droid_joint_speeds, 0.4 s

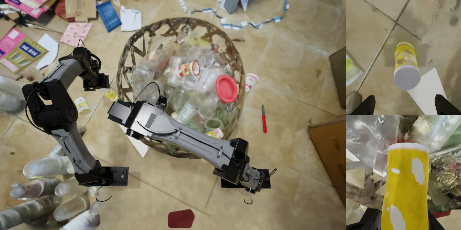R joints 67 128 129 -91 5 86, 183 77 347, 8 -2 -100, -33 -94 0, 51. L joints 10 134 97 -52 0 0, 435 387 165, 3 0 -100, 17 -99 1, 76. Camera 82 2 964, 25 1 -97, 1 -100 -1

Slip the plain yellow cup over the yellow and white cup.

[0.00, 0.02, 0.07, -0.06, 0.00, 0.00, 0.47, 0.00, 0.00, -0.01, 0.00, 0.00, 0.00, 0.16]
